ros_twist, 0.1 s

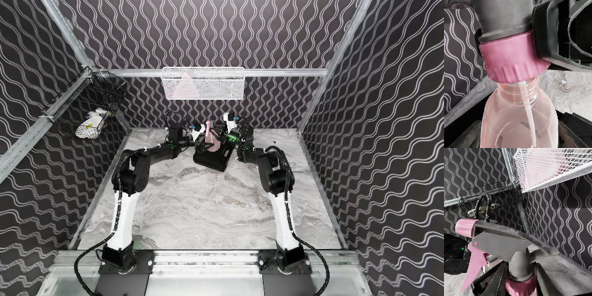R 542 -12 218, 37 91 18, 91 -32 -28, 30. L 540 4 135, 30 -94 -17, -96 -30 -2, 78. Camera -56 -62 799, 63 0 -78, 0 -100 0

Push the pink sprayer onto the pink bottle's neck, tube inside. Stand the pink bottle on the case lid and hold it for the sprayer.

right_twist: {linear: {x: 0.009, y: -0.001, z: -0.035}, angular: {x: -0.01, y: 0.13, z: -0.02}}
right_gripper: {position: 0.012}
left_twist: {linear: {x: 0.000, y: 0.000, z: 0.000}, angular: {x: 0.00, y: 0.03, z: 0.01}}
left_gripper: {position: 0.055}
